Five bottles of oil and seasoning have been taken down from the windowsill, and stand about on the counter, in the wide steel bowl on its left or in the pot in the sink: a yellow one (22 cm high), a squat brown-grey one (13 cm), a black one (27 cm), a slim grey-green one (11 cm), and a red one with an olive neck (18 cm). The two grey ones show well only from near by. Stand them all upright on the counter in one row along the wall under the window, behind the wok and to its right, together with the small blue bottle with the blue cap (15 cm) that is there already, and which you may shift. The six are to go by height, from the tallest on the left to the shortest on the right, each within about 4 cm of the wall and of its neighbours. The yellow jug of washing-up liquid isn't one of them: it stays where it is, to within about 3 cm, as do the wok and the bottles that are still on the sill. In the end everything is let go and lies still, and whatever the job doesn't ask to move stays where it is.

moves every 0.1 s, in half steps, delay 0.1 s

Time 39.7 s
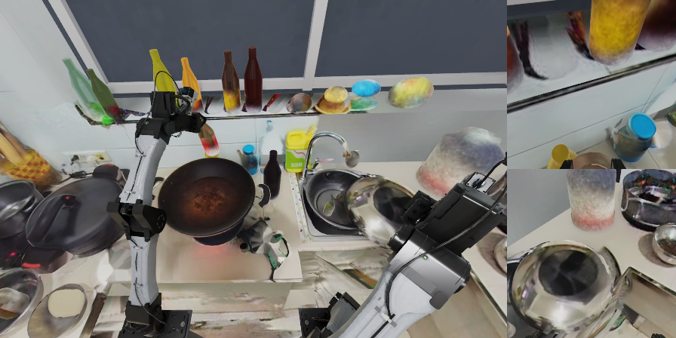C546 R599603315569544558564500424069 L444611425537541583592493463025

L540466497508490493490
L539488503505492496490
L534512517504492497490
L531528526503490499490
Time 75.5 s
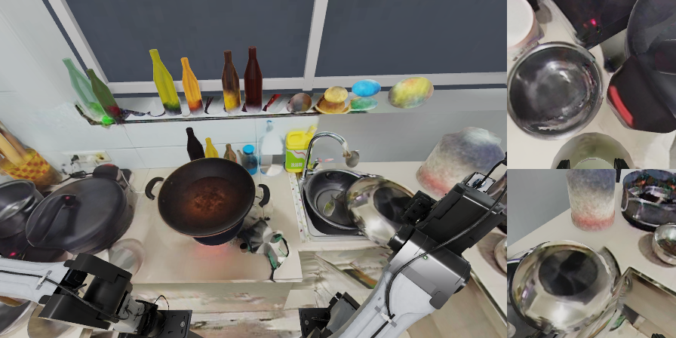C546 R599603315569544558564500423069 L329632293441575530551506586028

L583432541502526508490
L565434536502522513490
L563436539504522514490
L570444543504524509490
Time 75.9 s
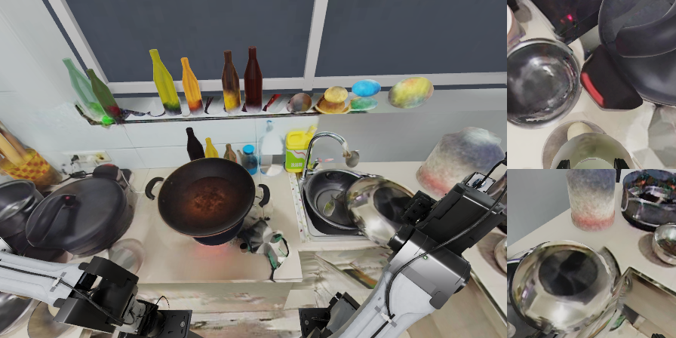C546 R599603315569544558564500423069 L338627297445576534559505581028

L583446548505526507490
L567448539506520510490
L568448538506520510490
L574452540505520507490
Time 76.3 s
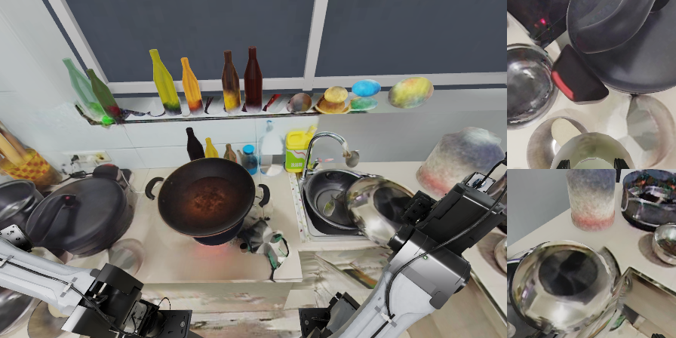C546 R599603315569544558564500423069 L348622304450577541568505573028

L583454543506522506490
L565458531508516507490
L568460526506514506490
L573464529504516505490
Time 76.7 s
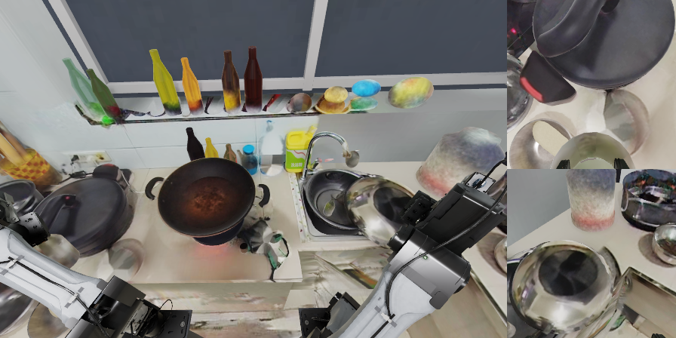C546 R599603315569544558564500423069 L359617311457577547576504564028

L585462535505518503490
L565464522506510506490
L566466518508510507490
L571472516507512504490
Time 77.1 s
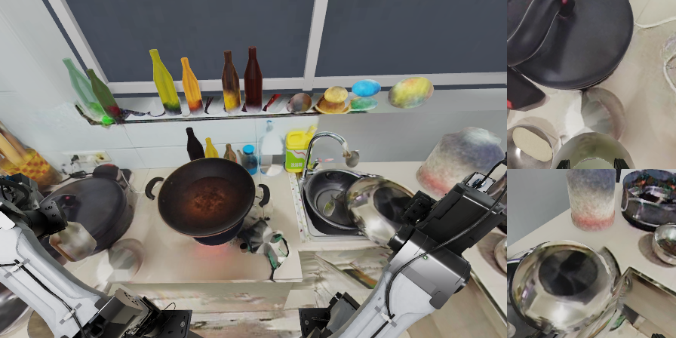C546 R599603315569544558564500423069 L370614317463577552584503555028

L584472521506516501490
L564472512507510504490
L563474510508508502490
L569478508506510501490
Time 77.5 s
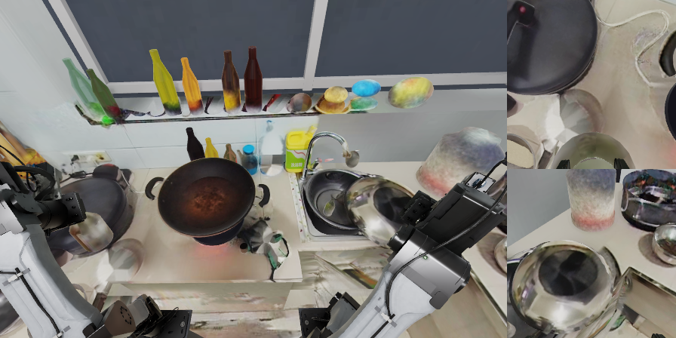C546 R599603315569544558564500423069 L382611323471577557590502544028

L580476512506514501490
L559478505508508502490
L555480500511506501490
L561484501508508502490
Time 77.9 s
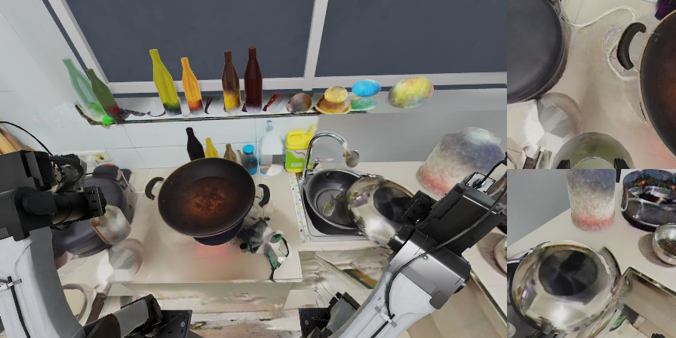C546 R599603315569544558564500423069 L395610327479577561595501532028

L575482505509514500490
L551484498509506500490
L546486495509504500490
L554488498509508500490
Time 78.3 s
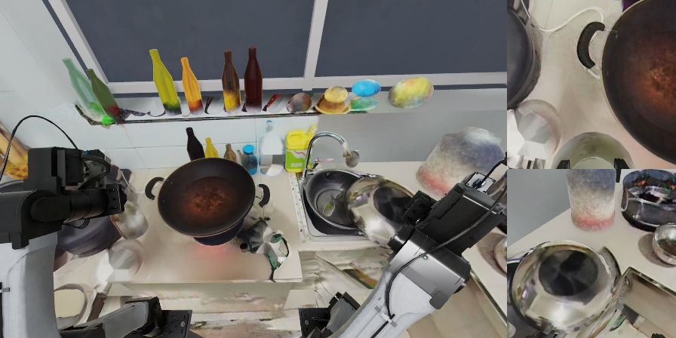C546 R599603315569544558564500423069 L408609330488576564598500519028

L568488501508514498490
L546488500507506499490
L545490502507504499490
L554492502507508499490
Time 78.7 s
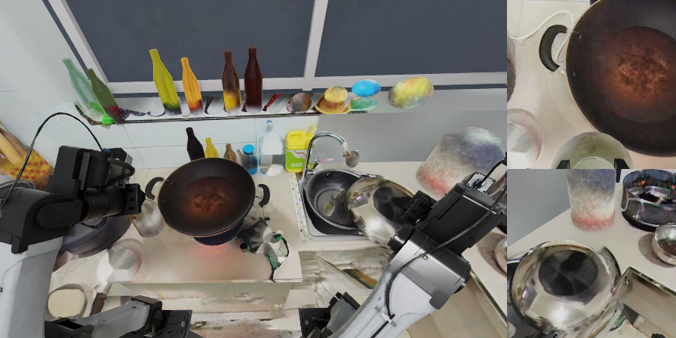C546 R599603315569544558564500423069 L420608331497575566600499506028

L565492502507512499490
L545490502507506499490
L546488503508506498490
L555488500508508498490
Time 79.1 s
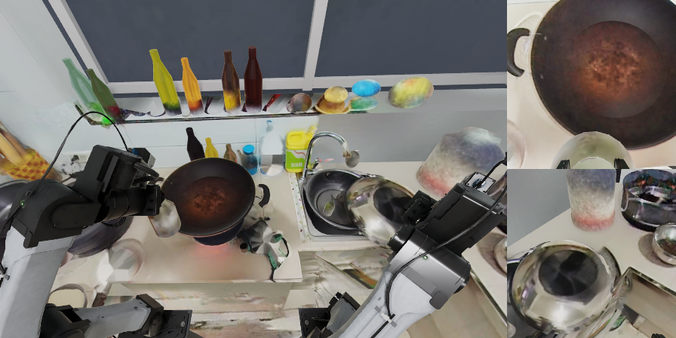C546 R599603315569544558564500423069 L432609331505576565600498495028

L570488502509514496490
L548488504508508498490
L548488504508508498490
L556488501509510496490
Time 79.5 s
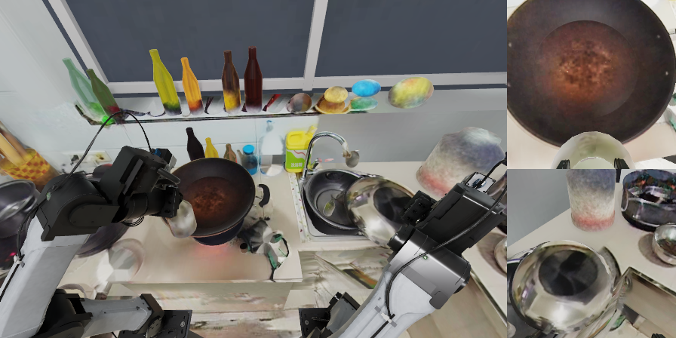C546 R599603315569544558564500423069 L444610331512576564599498484028

L572488501507514495490
L552490501507510495490
L555492500507510495490
L559492496507514495490
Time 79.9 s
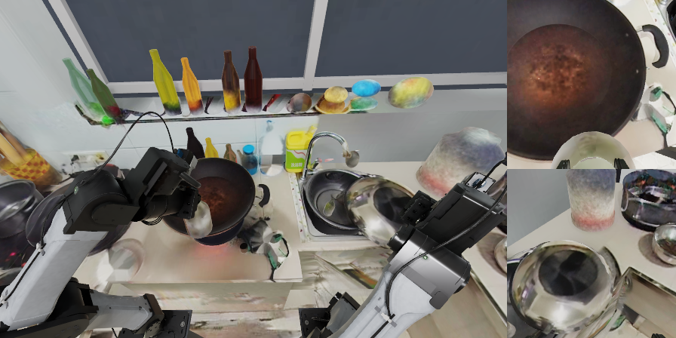C546 R599603315569544558564500423069 L455610331519576562597497475028

L575496496505518496490
L556494499505512496490
L557498497506514494490
L562500491505516491490
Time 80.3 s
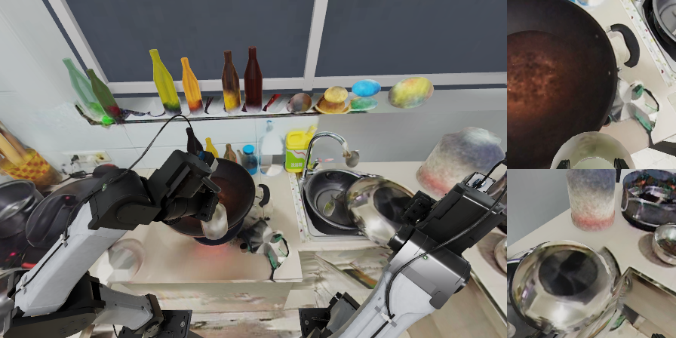C546 R599603315569544558564500423069 L467612331527575560593496464028

L575508489504522493490
L559518489500518500490
L555536491502520501490
L556550494504522502490
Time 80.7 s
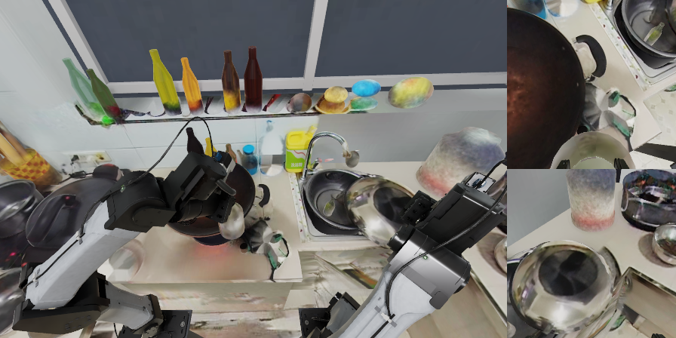C546 R599603315569544558564500423069 L479612330536572559589491456028

L559560492504524502490
L537546486503520504490
L532548488505520503490
L535556494509522500490
